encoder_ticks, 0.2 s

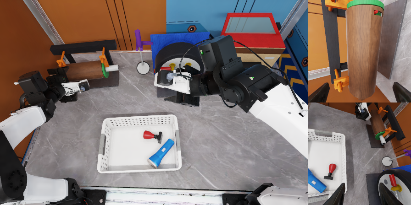R joints 33 84 83 -41 -28 -50, 295 -19 279, 29 74 -61, 93 -6 36, 55. L joints 18 88 47 13 19 94, 439 387 154, 89 -6 -46, -46 -8 -89, 98. Camera -5 -11 720, 50 7 -86, 3 -100 -6
2428,3000,2992,1580,1734,1475,55,2251,3051,2583,2191,2265,3117,98

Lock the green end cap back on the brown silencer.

2428,3000,2992,1580,1734,1475,55,2250,3038,2581,2166,2270,3130,98
